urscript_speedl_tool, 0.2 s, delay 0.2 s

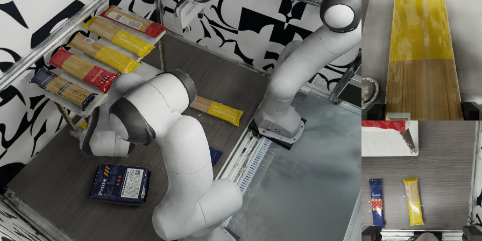R 38 757 920, 12 99 -8, 53 1 85, 77. L -292 1091 611, -28 94 17, 55 1 84, 69. Camera 1177, -2 84 54, 100 2 0

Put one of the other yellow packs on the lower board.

speedl(in_tool([0.000, 0.000, 0.000, 0.00, 0.00, 0.00]), a=5) # right
rq_move(3) # right
speedl(in_tool([0.000, 0.000, 0.002, 0.00, 0.00, 0.00]), a=5) # left
rq_move(30) # left
